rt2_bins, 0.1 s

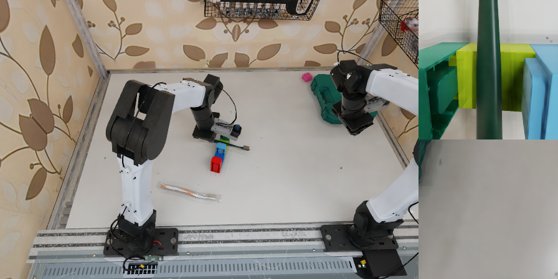R 319 -347 123, 12 -41 -90, -96 -28 0, 58. L 330 104 49, 5 -20 -98, -94 31 -11, 13. Camera -175 122 748, 58 -1 -81, -2 -100 0

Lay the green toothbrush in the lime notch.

0 128 128 128 128 128 128 96 128 128 128 128 128 128 255
